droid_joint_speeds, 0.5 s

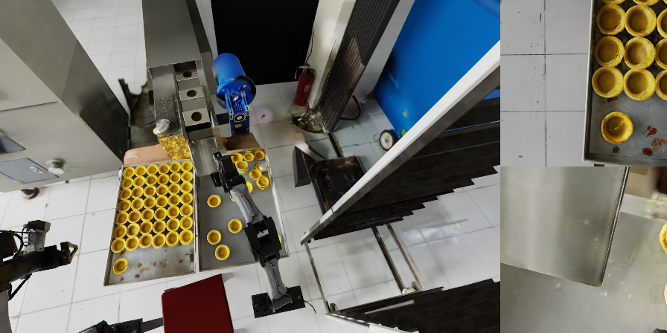R joints 14 124 104 -26 -3 -3, 568 -173 125, 65 23 -72, 31 -95 -2, 76. L joints 13 77 98 -84 5 11, 275 378 294, 44 2 -90, 3 -100 -1, 92. Camera 45 -217 1062, 49 -9 -87, -18 -98 0

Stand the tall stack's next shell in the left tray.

[-0.30, 0.02, 0.05, -0.05, 0.03, 0.04, 0.17, 0.00, 0.00, 0.00, 0.00, 0.00, 0.00, 0.00]
